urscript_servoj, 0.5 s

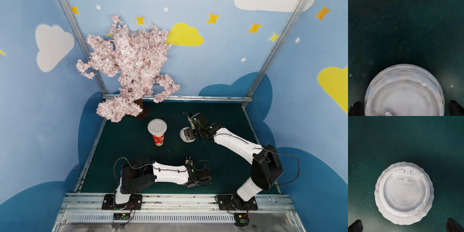R joints 40 95 71 -31 8 12, 361 -76 149, 53 21 -82, 35 -93 -1, 91. L joints -77 111 69 -40 -21 -68, 134 -41 23, 37 -5 -93, -13 -99 0, 90. Camera -120 60 895, 63 -2 -78, 0 -100 3
servoj([0.7006, 1.6538, 1.2376, -0.5469, 0.1462, 0.2169]) # right
rq_move(2) # right
servoj([-1.3523, 1.9377, 1.2063, -0.6915, -0.3706, -1.1910]) # left
rq_move(3) # left

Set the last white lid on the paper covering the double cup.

rq_move(1) # right
servoj([-1.3500, 1.9191, 1.2244, -0.7223, -0.3698, -1.1876]) # left
rq_move(71) # left
